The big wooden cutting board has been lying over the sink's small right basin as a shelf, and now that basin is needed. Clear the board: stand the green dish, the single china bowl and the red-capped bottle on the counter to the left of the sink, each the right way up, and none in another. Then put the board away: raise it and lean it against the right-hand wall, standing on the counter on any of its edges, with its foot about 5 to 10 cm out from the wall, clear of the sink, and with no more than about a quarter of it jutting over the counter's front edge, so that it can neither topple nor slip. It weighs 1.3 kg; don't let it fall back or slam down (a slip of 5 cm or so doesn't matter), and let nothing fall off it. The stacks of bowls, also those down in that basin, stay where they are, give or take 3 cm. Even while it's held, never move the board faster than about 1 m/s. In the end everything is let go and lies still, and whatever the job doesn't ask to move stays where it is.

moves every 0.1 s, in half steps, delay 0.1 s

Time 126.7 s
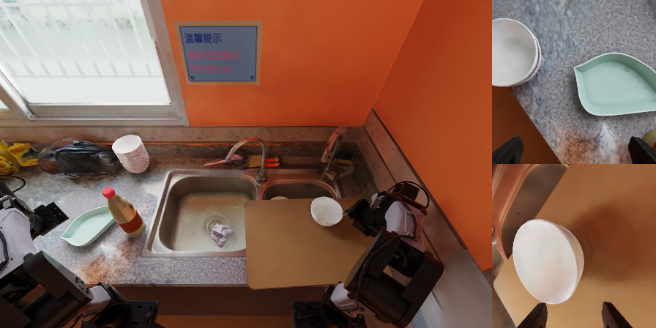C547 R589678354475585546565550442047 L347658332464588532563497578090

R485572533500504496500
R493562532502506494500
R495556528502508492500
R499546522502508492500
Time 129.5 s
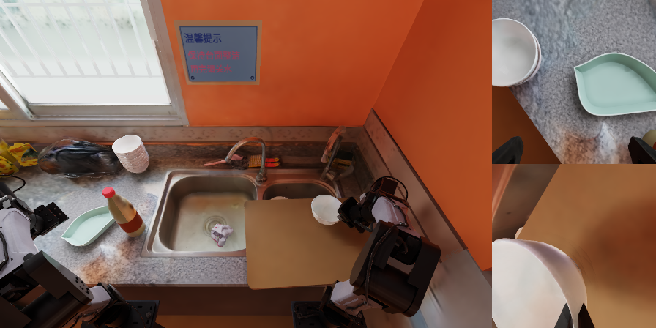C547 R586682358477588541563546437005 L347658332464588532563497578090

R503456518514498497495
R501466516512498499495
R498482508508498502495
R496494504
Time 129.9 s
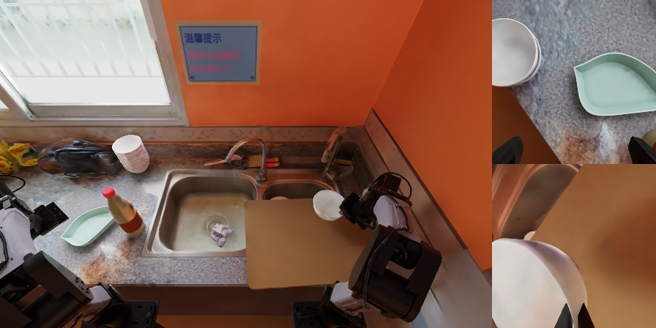C547 R587677360479586546565548440005 L347658332464588532563497578090

R496500502
hold
hold
hold
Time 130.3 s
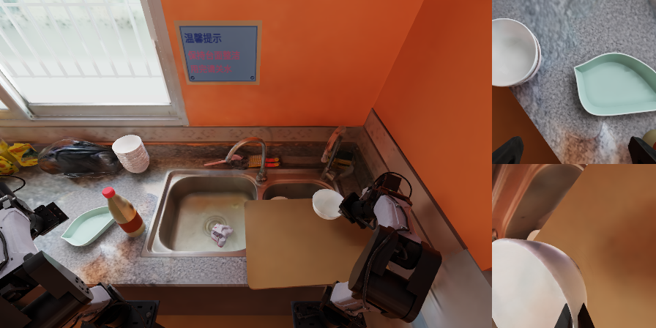C547 R586677360477586546564549441005 L347658332464588532563497578090

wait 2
R474502505500498500495
R448504510500496500495
R425506513500494500495
R416510512500496500495
R422518508498500498495
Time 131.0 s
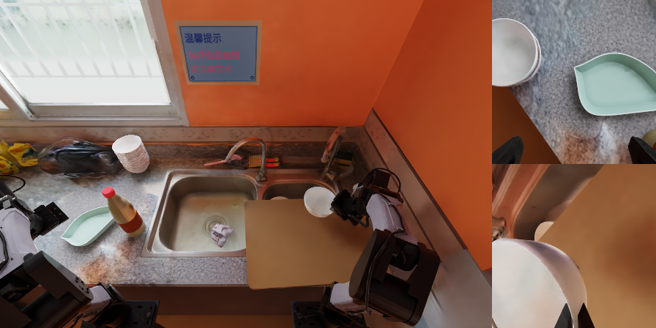C547 R574675363472584546569551448005 L347658332464588532563497578090

R428520509498504498495
R433520513498504496495
R435518515500504496495
R435516517500504496495
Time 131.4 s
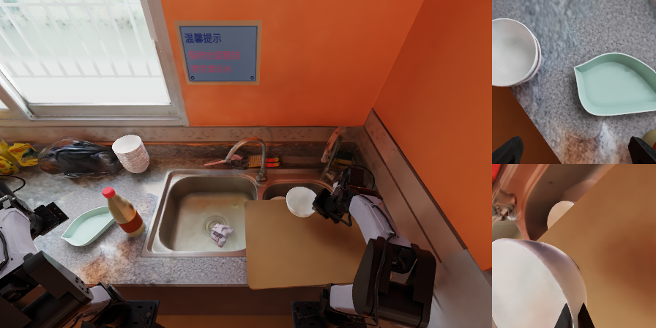C547 R559676364468585542571551452005 L347658332464588532563497578090

R435518517502506494495
R435518519502506494495
R437520521502506494495
R437522519500506496495
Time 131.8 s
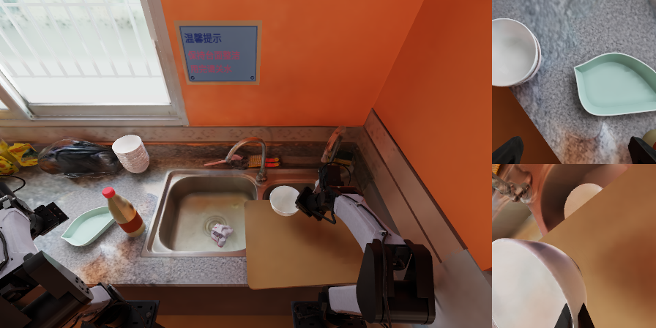C547 R545676365465584541574552458005 L347658332464588532563497578090

R437524519500504496495
R435522517502504494495
R433516519504504494495
R431510519506504496495
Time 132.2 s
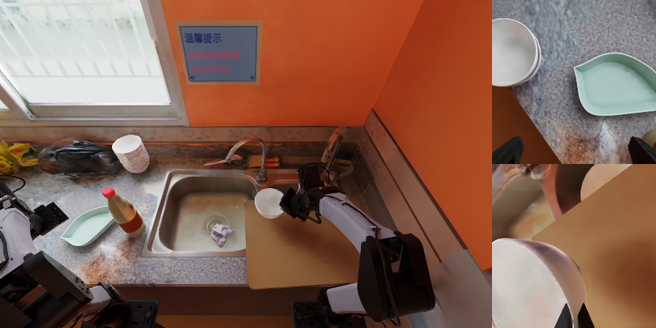C547 R531678364462585536577551462005 L347658332464588532563497578090

R431506519508504496495
R431500521510504496495
R427496523512504497495
R427496525512504497495
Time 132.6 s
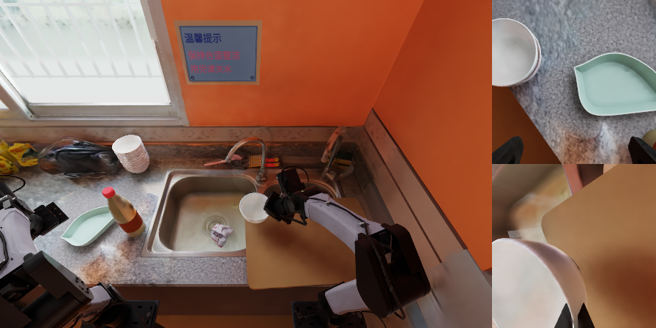C547 R518679361460585533580551467005 L347658332464588532563497578090

R425498523512504497495
R425498523512504497495
R423498524512502499495
R421496524512502499495
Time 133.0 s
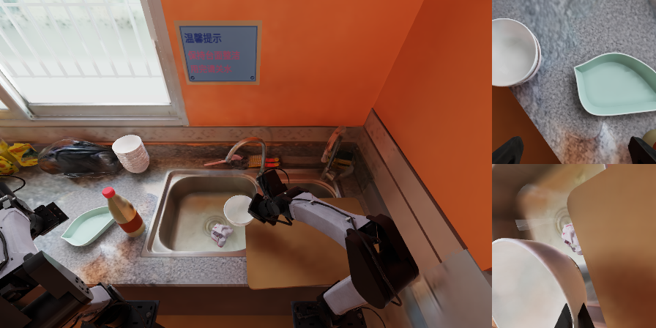C547 R504680359457585530582551473005 L347658332464588532563497578090

R419496524512502499495
R417496522512502499495
R417498522512502499495
R417500522512502499495
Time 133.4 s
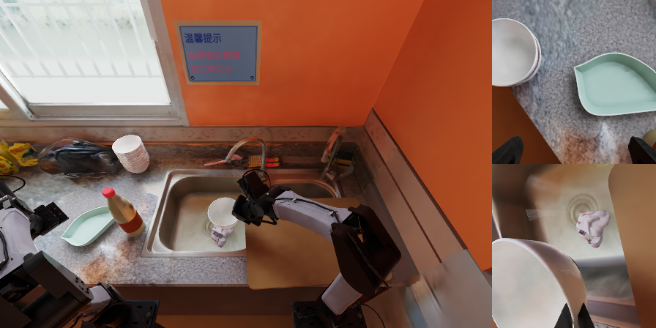C547 R490679357454585527583552479005 L347658332464588532563497578090

R417500522512502501495
R415500520512502501495
R413500520512502501495
R413500518512502501495
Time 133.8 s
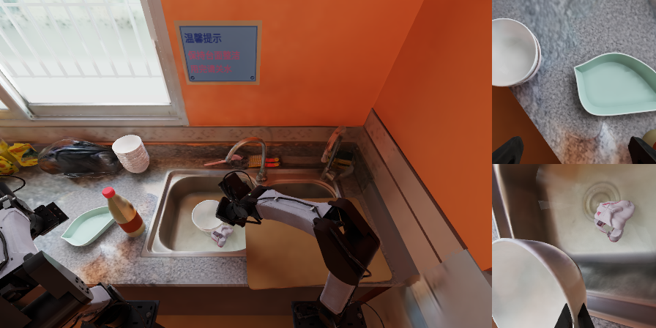C547 R476679355451584524584553485005 L347658332464588532563497578090

R413502516512502501495
R414504510512502501495
R416508506510502500495
R418510498510502500495
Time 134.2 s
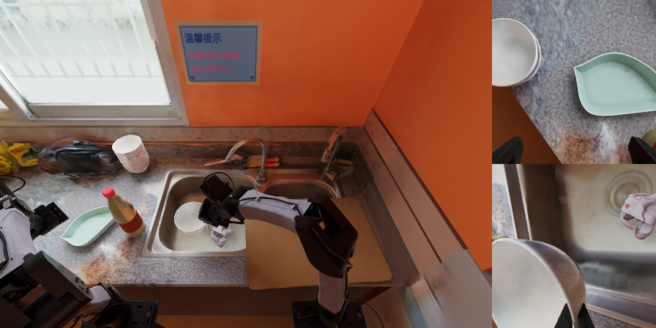C547 R462678353448583521583555492005 L347658332464588532563497578090

R420512494510502500495
R423516487508502498495
R425518485508502498495
R427518483508502498495
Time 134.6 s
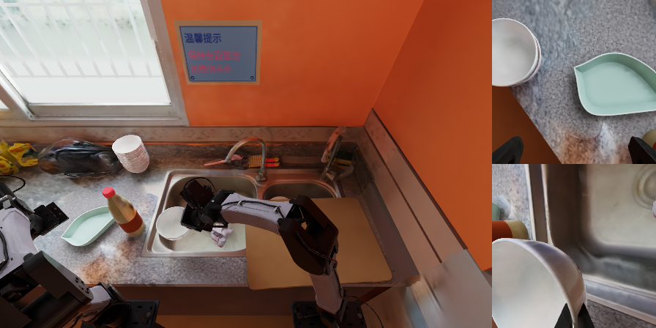C547 R448678348445581518583556498005 L347658332464588532563497578090

R429520481508502496495
R427520479508502496495
R427522479508502498495
R429524479508504498495
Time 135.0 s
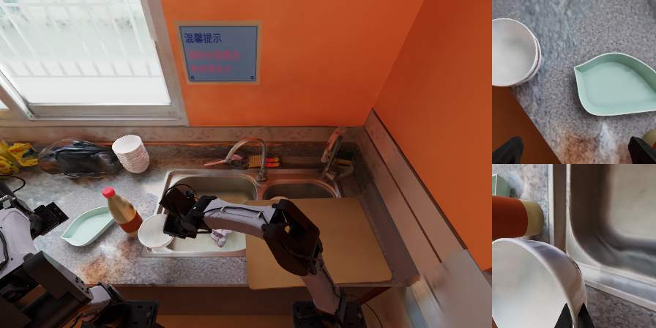C547 R435679341443581515582557504005 L347658332464588532563497578090

R429526479508504496495
R427524479508504496495
R427524479508504496495
R429526477508506496495
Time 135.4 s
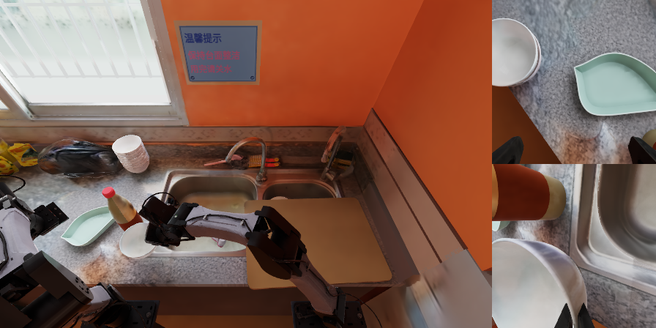C547 R423679334441580511581558509005 L347658332464588532563497578090

R431530477508506496495
R431536477508508496495
R435542481508508494495
R458542494506510494495
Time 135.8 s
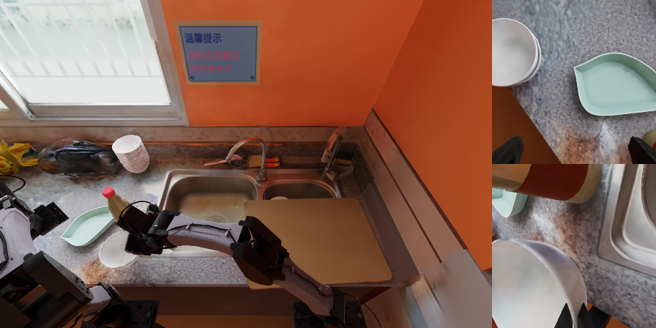C547 R410680327440579509580559513005 L347658332464588532563497578090

R470550501506512494495
R480554507508514492495
R474554511508516496495
R474552507508514496495
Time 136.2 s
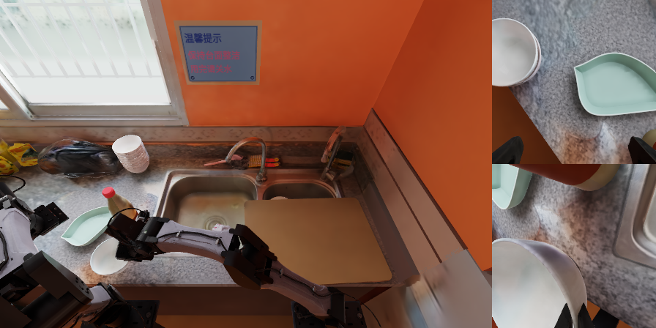C547 R405684325441580509580558513005 L347658332464588532563497578090

R482550509508514496495
R487546513508514498495
R491542518510514498495
R491542520510514498495
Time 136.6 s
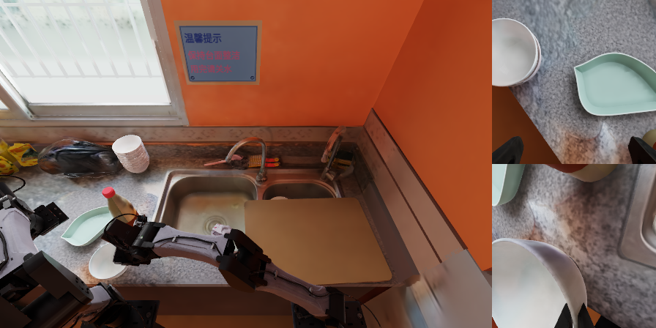C547 R404688324442581508581557512005 L347658332464588532563497578090

R489546521510512498495
R487546521510512500495
R487536521510512502495
R487526521510512504495
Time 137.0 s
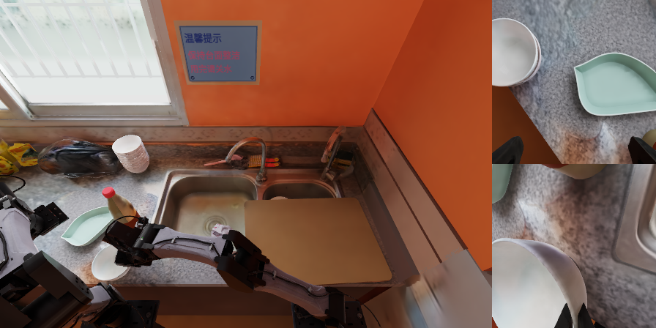C547 R404691324443582508582556512005 L347658332464588532563497578090

R487522521510512504495
R487522521510512504495
R489524521510512502495
R489524521510512502495
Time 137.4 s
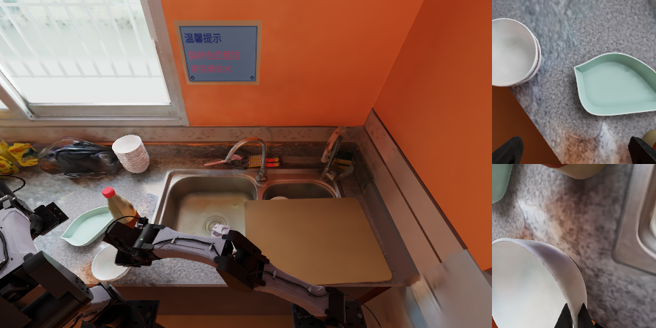C547 R404691324443582508582556512005 L347658332464588532563497578090

R491522518510512502495
R493514512508510502495
R496508508506506502495
R500508504
